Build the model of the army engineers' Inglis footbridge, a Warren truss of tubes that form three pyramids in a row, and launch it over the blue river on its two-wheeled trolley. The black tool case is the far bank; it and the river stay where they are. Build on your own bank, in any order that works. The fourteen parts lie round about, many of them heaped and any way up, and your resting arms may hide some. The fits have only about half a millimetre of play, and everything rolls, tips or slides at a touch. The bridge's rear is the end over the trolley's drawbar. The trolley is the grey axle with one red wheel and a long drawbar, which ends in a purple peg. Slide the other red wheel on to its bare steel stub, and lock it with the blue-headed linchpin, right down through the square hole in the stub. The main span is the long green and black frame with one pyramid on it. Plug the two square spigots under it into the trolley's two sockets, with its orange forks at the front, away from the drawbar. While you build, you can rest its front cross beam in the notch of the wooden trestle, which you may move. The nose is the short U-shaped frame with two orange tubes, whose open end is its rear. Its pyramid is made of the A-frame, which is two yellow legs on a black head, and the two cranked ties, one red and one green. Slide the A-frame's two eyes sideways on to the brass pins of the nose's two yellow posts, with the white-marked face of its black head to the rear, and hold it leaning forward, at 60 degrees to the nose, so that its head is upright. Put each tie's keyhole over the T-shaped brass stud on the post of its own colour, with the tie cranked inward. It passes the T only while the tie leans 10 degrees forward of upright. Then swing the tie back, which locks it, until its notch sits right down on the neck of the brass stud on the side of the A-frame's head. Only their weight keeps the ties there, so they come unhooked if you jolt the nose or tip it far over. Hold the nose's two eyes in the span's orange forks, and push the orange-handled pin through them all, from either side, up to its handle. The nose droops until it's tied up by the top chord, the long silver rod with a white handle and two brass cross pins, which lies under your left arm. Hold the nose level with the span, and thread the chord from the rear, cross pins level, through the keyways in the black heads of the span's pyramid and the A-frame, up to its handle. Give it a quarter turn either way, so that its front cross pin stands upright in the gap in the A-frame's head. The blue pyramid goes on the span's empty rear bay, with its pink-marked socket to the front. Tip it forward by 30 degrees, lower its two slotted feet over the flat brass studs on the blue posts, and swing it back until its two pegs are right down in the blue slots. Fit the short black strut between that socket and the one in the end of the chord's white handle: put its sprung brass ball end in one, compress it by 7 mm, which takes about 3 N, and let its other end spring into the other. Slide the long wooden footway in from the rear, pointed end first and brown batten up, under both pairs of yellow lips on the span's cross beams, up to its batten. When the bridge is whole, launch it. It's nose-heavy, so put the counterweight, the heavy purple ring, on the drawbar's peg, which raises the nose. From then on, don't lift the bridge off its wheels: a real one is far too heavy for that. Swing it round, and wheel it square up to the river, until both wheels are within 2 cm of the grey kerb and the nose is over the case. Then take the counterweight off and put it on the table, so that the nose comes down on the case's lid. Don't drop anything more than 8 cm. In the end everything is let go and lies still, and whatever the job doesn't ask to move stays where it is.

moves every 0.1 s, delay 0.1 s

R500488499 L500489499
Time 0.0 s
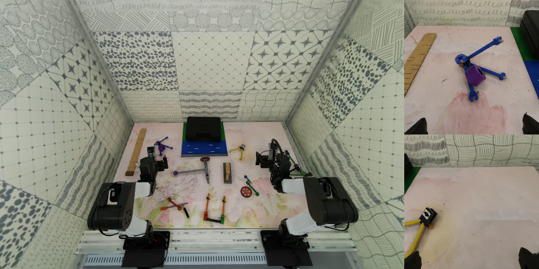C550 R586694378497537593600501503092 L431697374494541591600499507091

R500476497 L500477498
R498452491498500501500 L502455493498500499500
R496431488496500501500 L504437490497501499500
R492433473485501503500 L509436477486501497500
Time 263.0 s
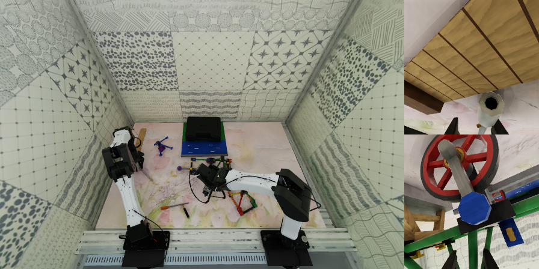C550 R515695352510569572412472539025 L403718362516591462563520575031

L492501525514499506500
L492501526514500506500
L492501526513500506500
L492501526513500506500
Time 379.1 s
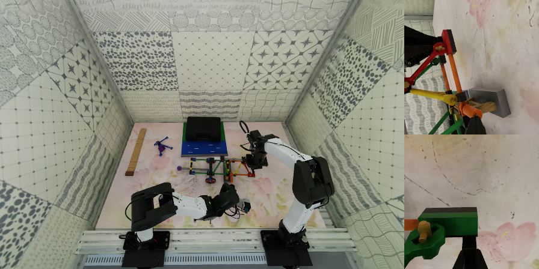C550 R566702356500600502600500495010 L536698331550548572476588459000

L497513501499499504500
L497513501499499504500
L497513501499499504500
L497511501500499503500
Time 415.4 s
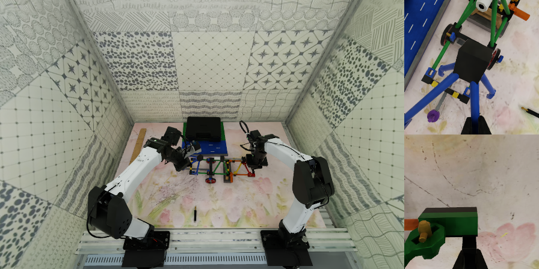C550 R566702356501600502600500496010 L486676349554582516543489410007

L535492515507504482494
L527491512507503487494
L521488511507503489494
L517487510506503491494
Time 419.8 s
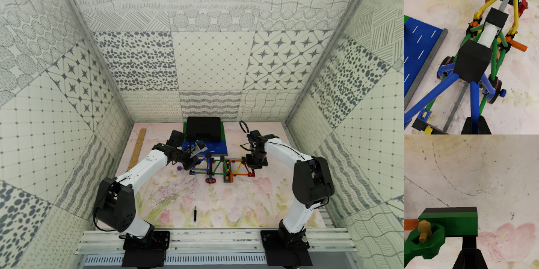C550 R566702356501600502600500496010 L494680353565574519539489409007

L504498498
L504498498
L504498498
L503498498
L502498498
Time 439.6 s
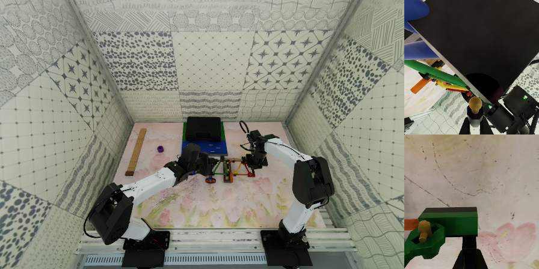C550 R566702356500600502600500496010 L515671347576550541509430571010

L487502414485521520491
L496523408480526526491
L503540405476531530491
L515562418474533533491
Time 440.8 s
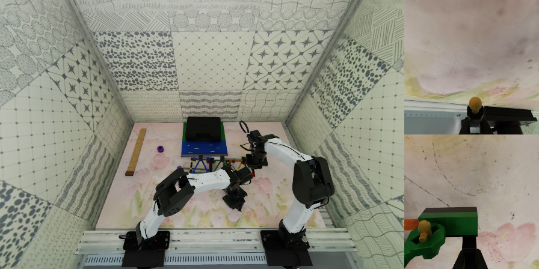C550 R566702356500600502600500496010 L541711303530588463585493553010

L486513483493504506491
L487511484494503506491
L487510484494503506491
L486509484494503506491
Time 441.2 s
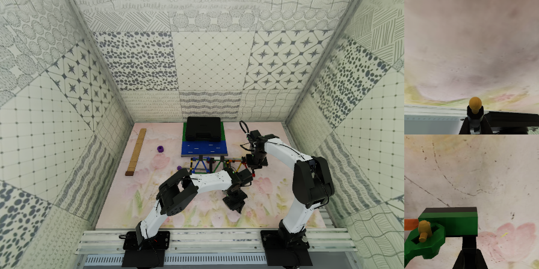C550 R566702356500600502600500496010 L541712303530588462585493552010

L486508484494503506491
L486508484494502506491
L486508484494502506491
L486508485494502506491
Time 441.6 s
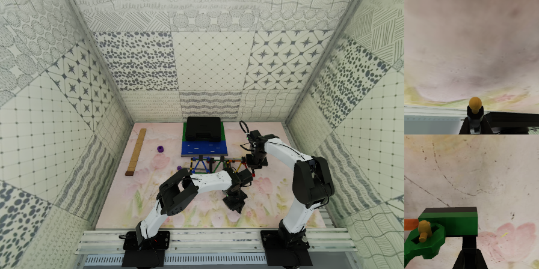C550 R566702356500600502600500496010 L541712302530587461586494551010

L488506488495502506491
L491504493497501504491
L495501497
L498499499
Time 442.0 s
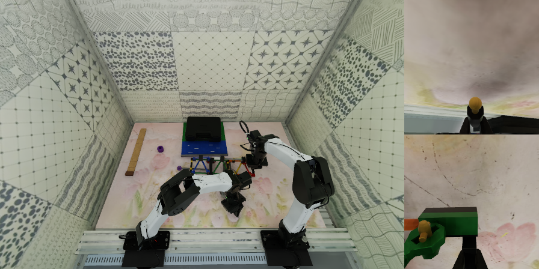C550 R566702356500600502600500496010 L538714299525587457587500550010

hold
L501498501
L501498501
L501498501
L501498501
L501498501
L501498501
L501498501
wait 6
L501502501
L501505501
L501507501
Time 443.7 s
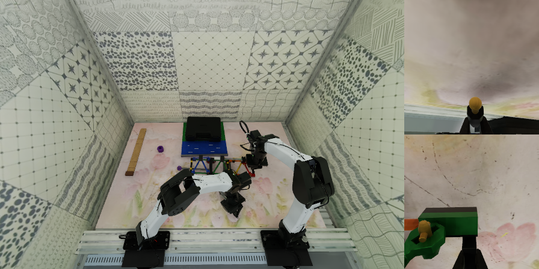C550 R566702356500600502600500496010 L538715299524587457587501550010

L501509501
L501511501
L501512501
L501511501
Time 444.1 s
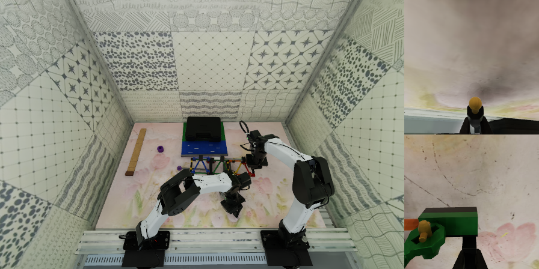C550 R566702356500600502600500496010 L538716299525587457587500550010

L500510501
L500509500
L499509500
L499509500
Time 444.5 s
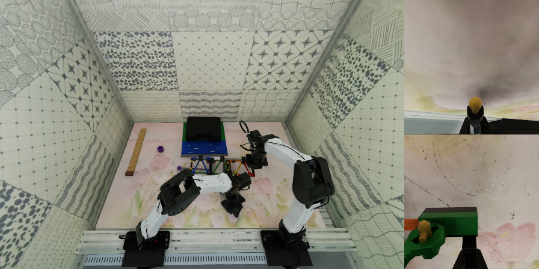C550 R566702356500600502600500496010 L538716299526587457587499550010

L499509500
L499509500
L499508500
L499506500
L499502500
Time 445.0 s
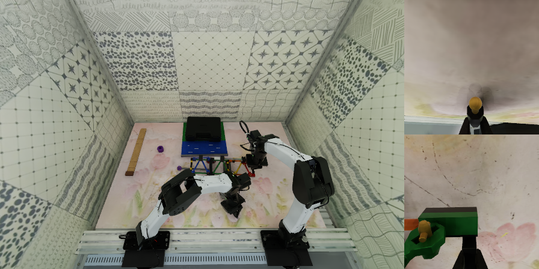C550 R566702356500600502600500496010 L538718299525587457587500550010

hold
hold
L500500500500500500514
L500500501500500500512
L500500500500500500510
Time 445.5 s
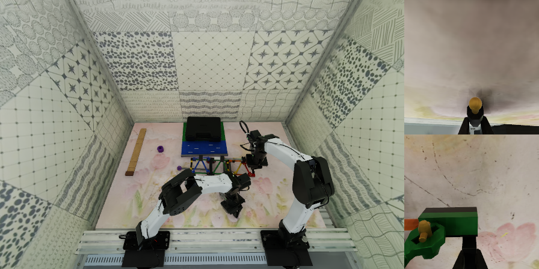C550 R566702356500600502600500496010 L538718299525587457587500550021

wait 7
L502488501
L504476501501500498500
L503470501
L504466501
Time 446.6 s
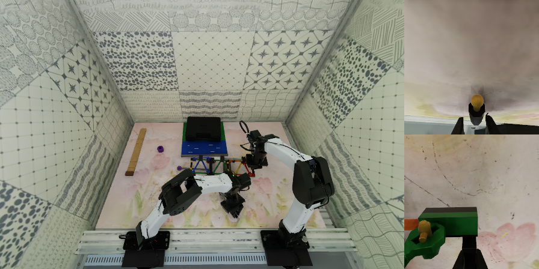C550 R566702356500600502600500496010 L538717299524587457587501550021

L503464500
L503462500
L502467502507500500500
L500473504512499504500
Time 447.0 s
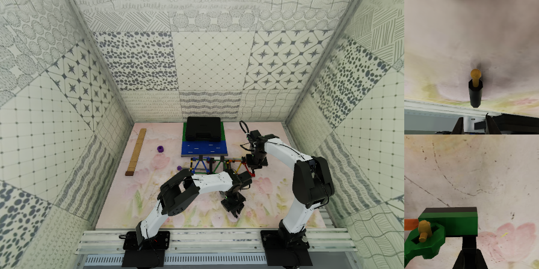C550 R566702356500600502600500496010 L538712299524587457587501550021

L499477505520499509508
L497478507526498512508
L496479510530497514509
L494480513532496515505
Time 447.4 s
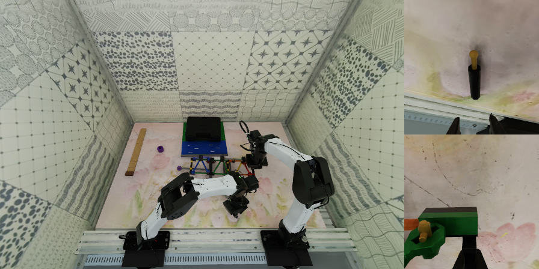C550 R566702356500600502600500496010 L538710298513596475588501548030

L492485516527496513505
L490492518522496511500
L489500516514496508500
L491505513509497506500
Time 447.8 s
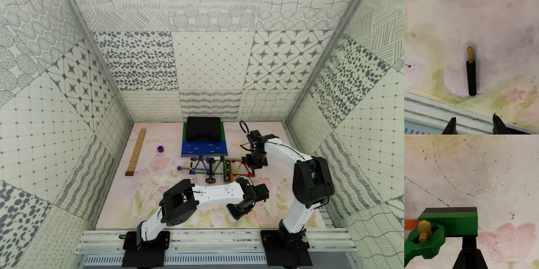C550 R566702356500600502600500496010 L537707300504600496587498549035

L495504508505498504500
L496502505504498503500
L496501504503498502500
L497499503502499502500
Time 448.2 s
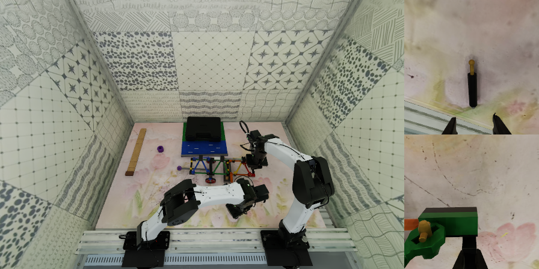C550 R566702356500600502600500496010 L537708302502600499587499550035

L497499502
L497499502
L497499502
L498499501
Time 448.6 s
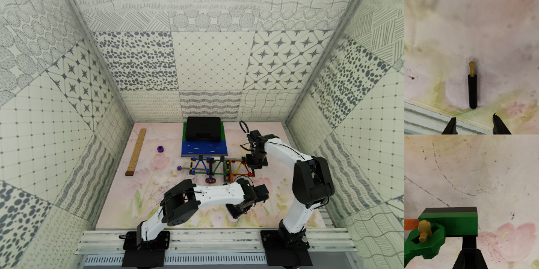C550 R566702356500600502600500496010 L536708302501600500587499550035

hold
hold
hold
L502498500
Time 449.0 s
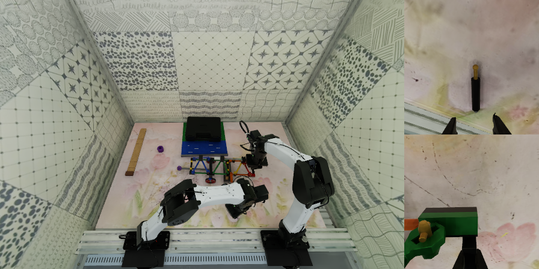C550 R566702356500600502600500496010 L535709302500600500586500550035

L503498500
L502499500
hold
hold
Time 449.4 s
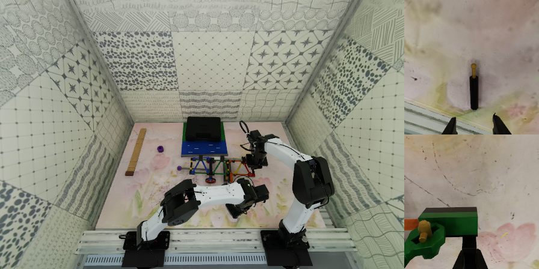C550 R566702356500600502600500496010 L536708302500600500586499550035

hold
L501508500500499499500
L501515500
L501517500
L500520500
L500519500
L500517500
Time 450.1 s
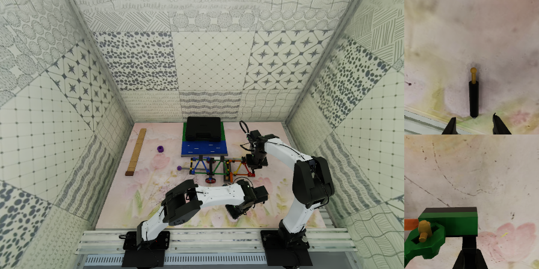C550 R566702356500600502600500496010 L536712302500600500586499551035

L500513500
L501512500
L501512500
L499514500
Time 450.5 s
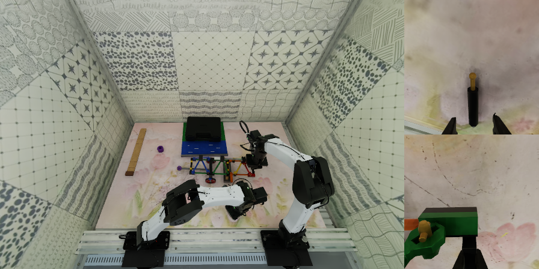C550 R566702356500600502600500496010 L537715302501600501586499551035

L498515500
L498512500
L499509500
L499506500
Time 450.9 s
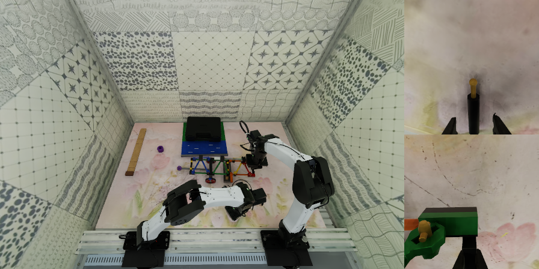C550 R566702356500600502600500496010 L537717302501600501586499551035

L499506500
L498506500
L498506500
L498505500
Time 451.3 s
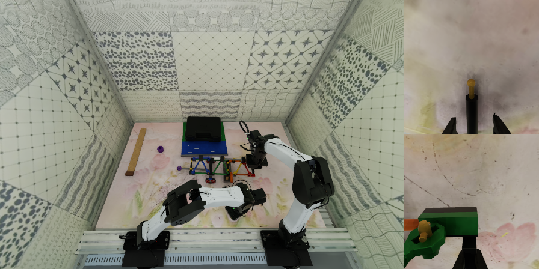C550 R566702356500600502600500496010 L537718302501600501586499551035

L499503500
hold
hold
hold
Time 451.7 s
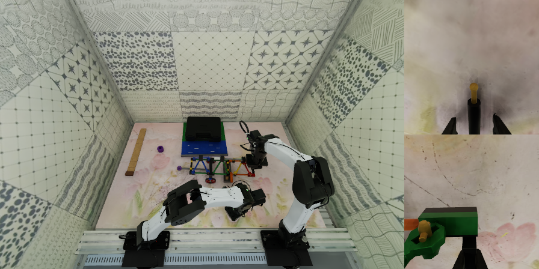C550 R566702356500600502600500496010 L536719302501600501586499551035

hold
L499500500500499500465
L499500500500499500465
L500499500500500500487
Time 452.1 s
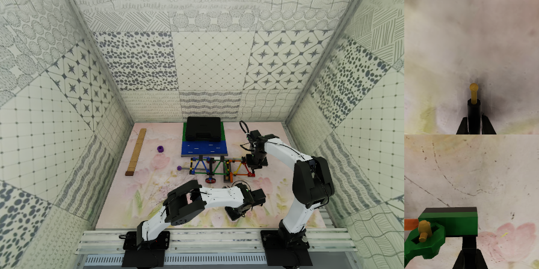C550 R566702356500600502600500496010 L536719302501600501586499551010

L500499500500500500491
L500499500500500500491
L500499500500500500491
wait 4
L501487502
L502476503501500498491
L496466513506496494491
L491459523511492489491
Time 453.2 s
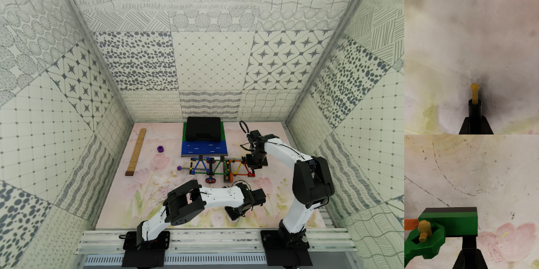C550 R566702356500600502600500496010 L536717302501600501586499551010

L486452533519488481491
L488450542526484475491
L492452547531482470491
L498455550534481467491
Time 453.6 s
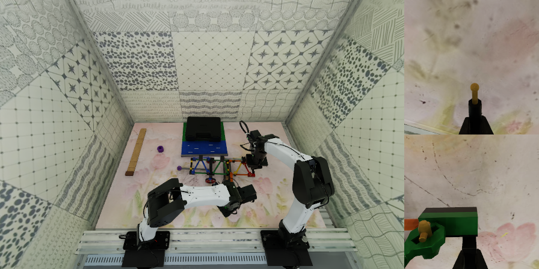C550 R566702356500600502600500496010 L527706309514597520577477559010

L501455552535480465491
L503453554536479463491
L504448554537478462491
L503444553537478461491
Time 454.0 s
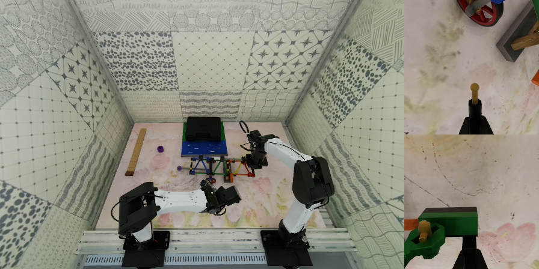C550 R566702356500600502600500496010 L521701320531580551557442558010

L501440553538478460491
L499436553538478460491
L495432554539478459491
L492426554539479459491
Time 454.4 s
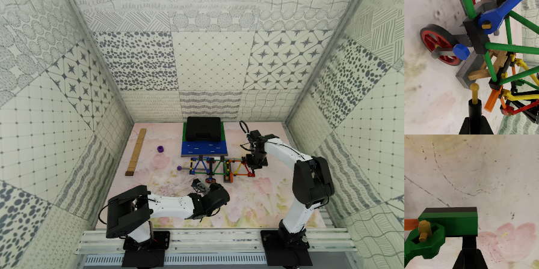C550 R566702356500600502600500496010 L517694333538550578526413543010

L488428555538479461491
L484432555537480463491
L486442546530485470491
L487450536523490476491
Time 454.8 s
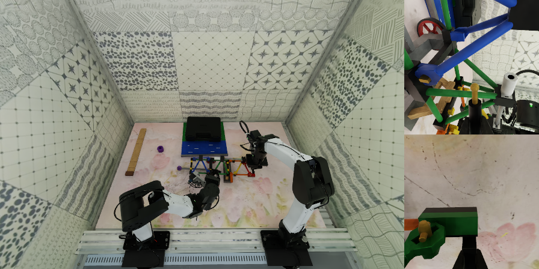C550 R566702356500600502600500496010 L514685349530516594496402518010

L491459524517495482491
L495468516512498487491
L500475508509500491491
L502479504507501493491
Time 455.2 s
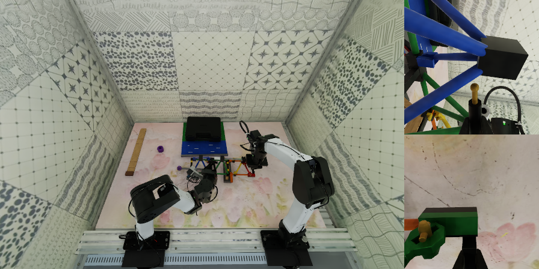C550 R566702356500600502600500496010 L510681356525504597486401508010

L504479502506502494491
L504481502506502495491
L504483502505502496491
L503483502505502496491
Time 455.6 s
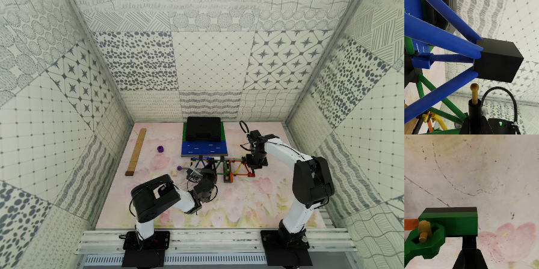C550 R566702356500600502600500496010 L510679356526502597484402507010

L503485502505501496491
L502487502504501496491
L502490501503501497491
L501496501
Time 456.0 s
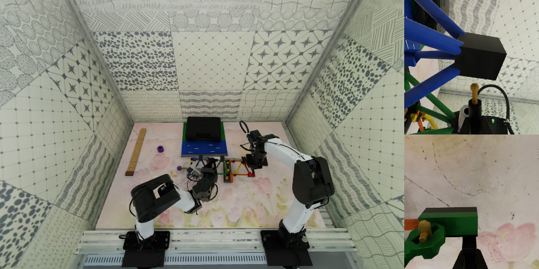C550 R566702356500600502600500496010 L511676356527498596481402503010

hold
hold
hold
hold
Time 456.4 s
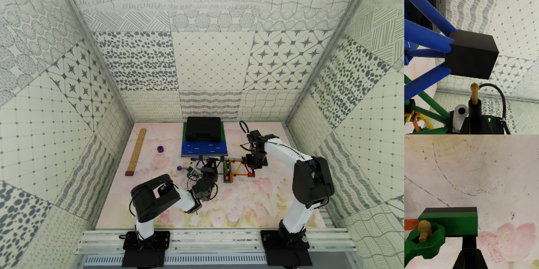C550 R566702356500600502600500496010 L511675356527497596480402502010

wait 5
L498501500
L495501500
L495501500
L496501499
L497501498
L497501497
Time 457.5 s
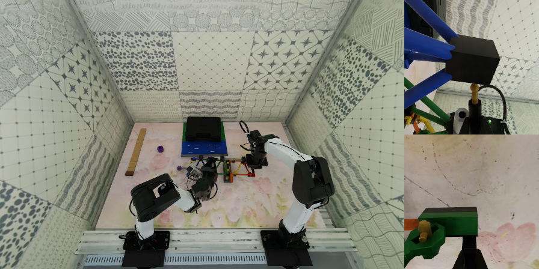C550 R566702356500600502600500496010 L511675357527497596480402502010

L497501497
L498500498
L499498499
L499497499
